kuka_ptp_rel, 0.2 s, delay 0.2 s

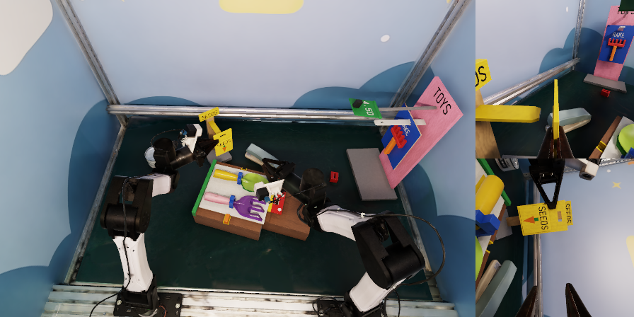R joints 26 99 43 51 -20 -83, 404 -43 190, 69 72 -8, 17 -5 98, 25. L joints -3 117 62 56 53 -5, 493 133 185, 54 -84 0, -84 -54 7, 6. Camera -100 17 963, 56 4 -83, 4 -100 -1

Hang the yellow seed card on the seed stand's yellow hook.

R: GRIP(26.4)
L: PTP_REL {A1 0.31, A2 0.63, A3 0.26, A4 0.47, A5 0.33, A6 0.13}
L: GRIP(0.0)
